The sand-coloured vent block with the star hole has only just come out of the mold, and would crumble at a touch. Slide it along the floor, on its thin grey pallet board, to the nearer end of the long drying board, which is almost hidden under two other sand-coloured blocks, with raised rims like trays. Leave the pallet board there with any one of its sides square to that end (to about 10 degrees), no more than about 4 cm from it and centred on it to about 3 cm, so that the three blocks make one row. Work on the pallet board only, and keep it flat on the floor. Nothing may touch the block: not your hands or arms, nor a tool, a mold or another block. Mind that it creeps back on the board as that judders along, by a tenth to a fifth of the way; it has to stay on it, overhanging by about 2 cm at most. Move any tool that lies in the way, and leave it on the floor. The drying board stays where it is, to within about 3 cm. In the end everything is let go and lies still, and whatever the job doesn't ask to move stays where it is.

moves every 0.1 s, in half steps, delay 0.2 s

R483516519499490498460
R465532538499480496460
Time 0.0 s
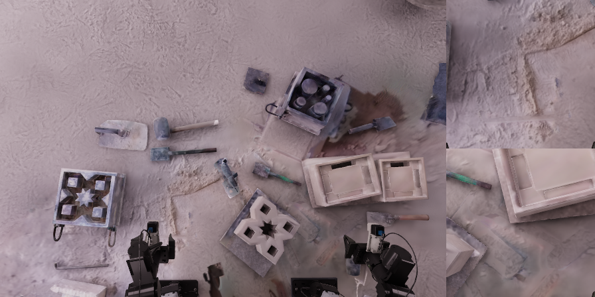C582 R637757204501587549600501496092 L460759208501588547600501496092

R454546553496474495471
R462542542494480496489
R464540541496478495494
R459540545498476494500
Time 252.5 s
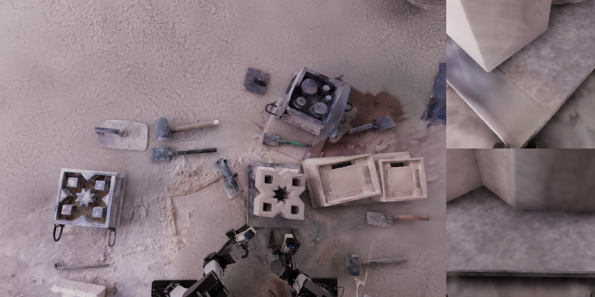C582 R590841196503549587600503495090 L551840202563554556565501424022

R504512494 L495506498
R502510495 L493506498
R504510494 L493506498
R502520489495492498500 L494504500498496501500
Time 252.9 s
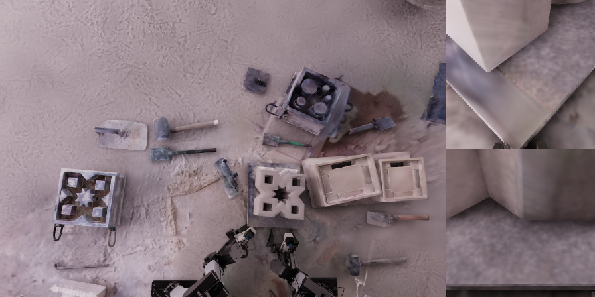C582 R590840197503548588600504495090 L551840202564554555565501424022

R498526484491486499500 L492502501497492503500
R504528482487486494500 L492500501497492503500
R506522487489490493500 L494500500496494501500
R505514496492494496500 L494498500498494501500
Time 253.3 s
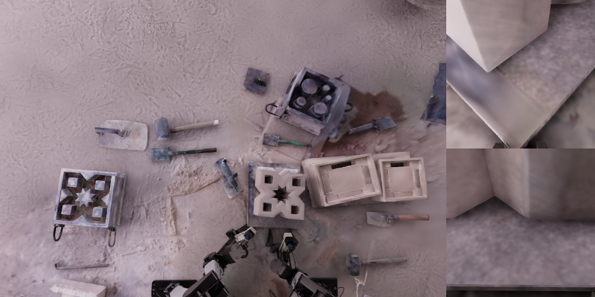C582 R589841197500547588600506497090 L551840202564553555565501424022

R506516504492496496500 L496500501496494501500
R508518505490498497500 L499502503497494503500
R509518507490498497500 L500502504496494501500
R509518512491500499500 L505502509496494501500
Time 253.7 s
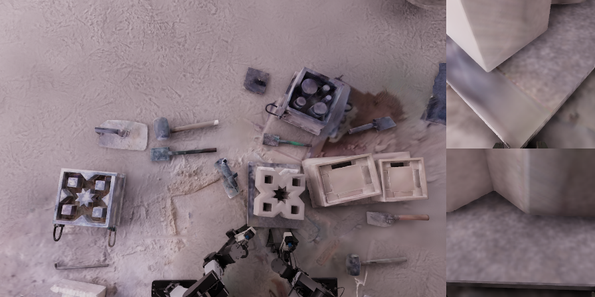C582 R589842197499548588600506498090 L551840202564553555565501424022

R509518518491502499500 L510502511
R509518524492504501500 L516504513496496500500
R507518525492504501500 L516504513
R507518525492504501500 L516504513
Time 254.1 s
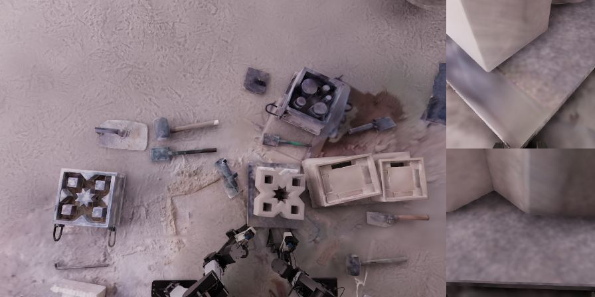C582 R589842197499548587600506498090 L551840202564554555565501424022

R507516525492504501500 L516504513
R507516525492504503500 L516504513
R507516525492504503500 L516502513
R507518525492504501500 L516504513
R507518525492504501500 L516502513
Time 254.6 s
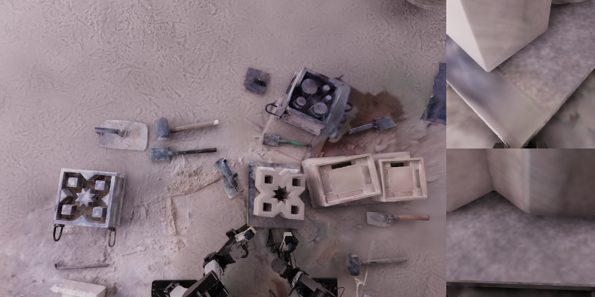C582 R589842197499549587600506499090 L551840202564554555565501424022

R507516525494504502500 L516502513
R507516525494504502500 L516502513
R509518524492504501500 L516502515
R509518524492504501500 L516502515
R507518525492504501500 L516504513
R507518525494504500500 L516502513
R507516525494504502500 L516504513
R507518525492504501500 L516504513
R500498547504510505500 L516506513497498499500
R493476569514516510500 L513510512499500498500
R491466580521518509500 L512514510
R483430604535524515500 L547480517504508488500
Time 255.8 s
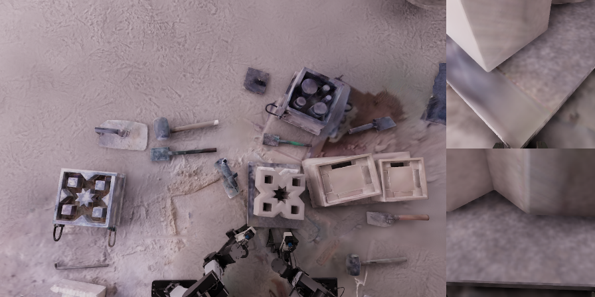C582 R589842197499549587600506498090 L551840202564554555565501424022

R500500500500500500500 L500500500500500500500
R500500500500500500500 L500500500
R496496495 L497500497
R495494498
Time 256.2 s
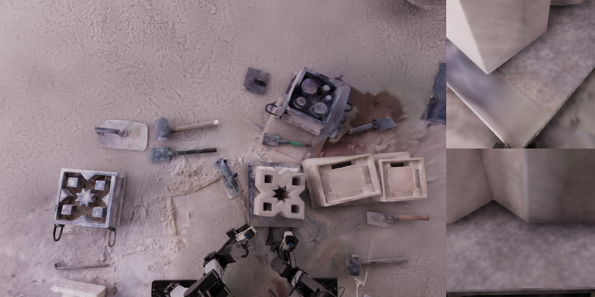C582 R589841199501546589600507495090 L552840202564553556565500424022

R495494498 L497500497
R494492500
R494492500
R498500490496492501500 L497496497499494503500
